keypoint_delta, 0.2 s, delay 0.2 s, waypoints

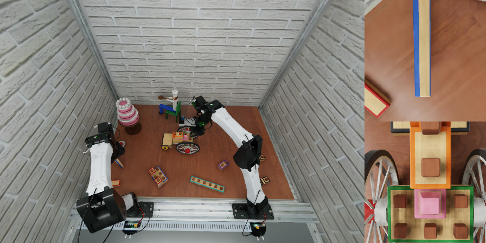R 64 723 485, -41 91 0, 5 3 100, 39. L -338 729 334, -20 97 16, 64 1 76, 40. Camera 889, 1 79 62, 100 -1 0

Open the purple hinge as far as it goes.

R514492488493497508491495500 L499499500499501497504501504
